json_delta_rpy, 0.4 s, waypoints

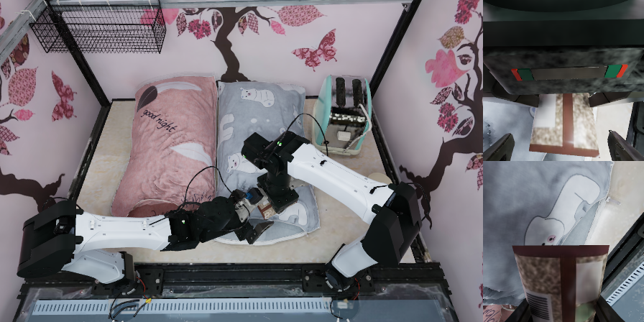R 170 -125 159, -1 -1 -100, -87 -49 1, 49. L 149 -83 153, 45 -78 -44, -87 -50 -1, 87. Camera -175 -39 869, 57 1 -82, -1 -100 -2

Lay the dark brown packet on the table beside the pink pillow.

{"right": {"position": {"x": 0.1, "y": 0.3, "z": 0.0}, "rotation": {"roll": 0.4, "pitch": -0.1, "yaw": 0.1}, "grip": 0.09}, "left": {"position": {"x": 1.4, "y": -3.5, "z": 7.7}, "rotation": {"roll": -0.9, "pitch": -0.3, "yaw": 0.0}, "grip": 0.92}}
